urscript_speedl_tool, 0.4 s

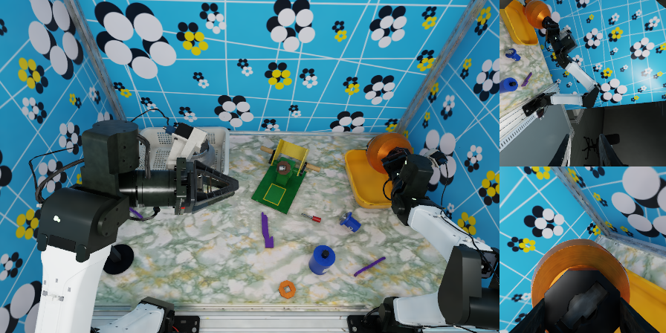R 484 659 563, 35 28 89, 63 64 -44, 66. L -26 388 264, 96 21 17, 25 -94 -25, 29. Camera 876, 2 78 62, 100 -2 0

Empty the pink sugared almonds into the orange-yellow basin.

speedl(in_tool([-0.016, -0.039, 0.065, -0.41, -0.28, -0.33]), a=5) # right
rq_move(185) # right
speedl(in_tool([0.000, 0.000, 0.001, 0.00, -0.01, 0.00]), a=5) # left
rq_move(173) # left
